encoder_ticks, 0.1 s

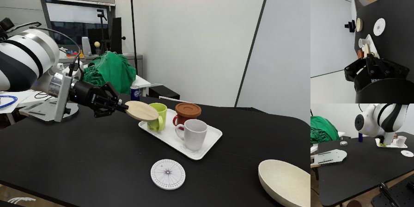R joints 49 30 -30 -138 -69 123 67, 457 -74 153, 20 -90 -39, -12 37 -92, 11. Camera 33 -261 392, 89 17 -43, 20 -98 3
2608,2387,1706,478,1260,3445,2813,11

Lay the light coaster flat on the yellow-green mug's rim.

2598,2452,1691,543,1223,3434,2812,0
